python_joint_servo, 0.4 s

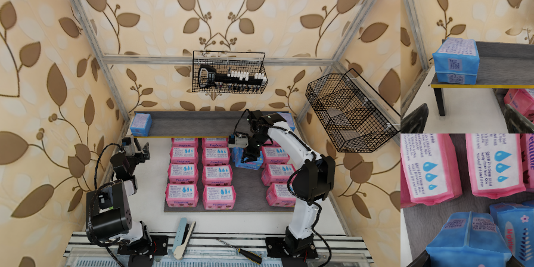R joints 19 111 105 -79 -20 -63, 346 -127 159, -5 35 -94, 99 -11 -9, 59. L joints 20 84 26 51 23 -1, 398 381 171, 99 -5 -13, -4 -100 6, 92. Camera -123 69 882, 64 1 -77, 1 -100 0
right.servo_j([0.330, 1.945, 1.834, -1.380, -0.341, -1.096])
right.gripper.move(0.059)
left.servo_j([0.356, 1.469, 0.446, 0.891, 0.396, -0.022])
left.gripper.move(0.092)

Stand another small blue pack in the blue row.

right.servo_j([0.365, 1.889, 1.578, -1.176, -0.254, -1.171])
right.gripper.move(0.018)
left.servo_j([0.412, 1.641, 0.461, 1.177, 0.462, -0.011])
left.gripper.move(0.093)
